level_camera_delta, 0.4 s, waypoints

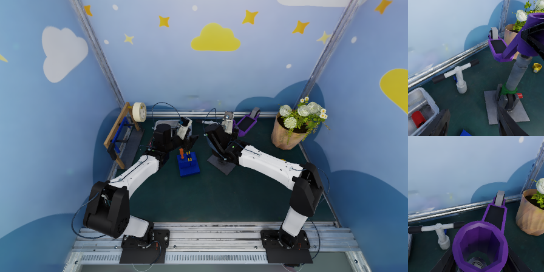R 123 570 549, 34 22 92, 94 -4 -34, 46. L -51 616 544, 66 27 70, 73 0 -69, 57. Camera 870, 0 76 65, 100 0 0

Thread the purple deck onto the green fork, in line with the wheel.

R499511500502500502454 L500500500500500500501
